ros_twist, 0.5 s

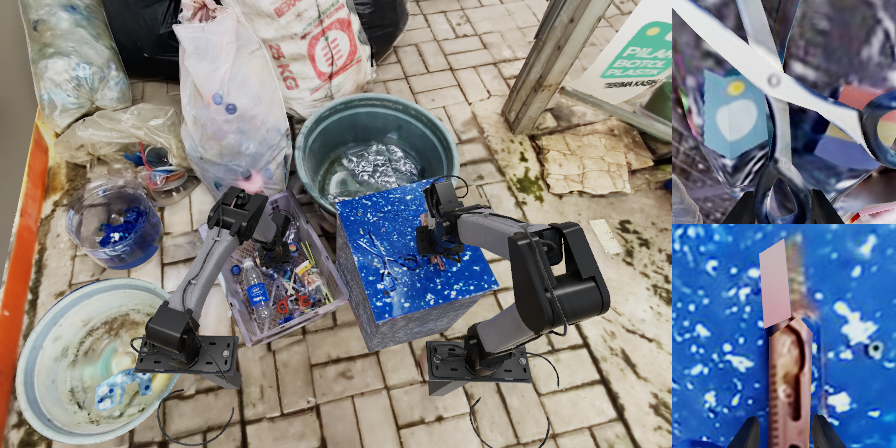R 269 -237 14, 27 1 -96, 7 -100 1, 34. L 383 206 -363, 11 3 -99, 30 -95 0, 35. Camera -167 -28 908, 48 3 -88, 3 -100 -2

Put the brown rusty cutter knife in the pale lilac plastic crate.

right_twist: {linear: {x: 0.002, y: 0.004, z: 0.028}, angular: {x: 0.00, y: 0.01, z: 0.04}}
right_gripper: {position: 0.000}
left_twist: {linear: {x: 0.003, y: 0.000, z: 0.026}, angular: {x: 0.00, y: -0.02, z: 0.02}}
left_gripper: {position: 0.050}
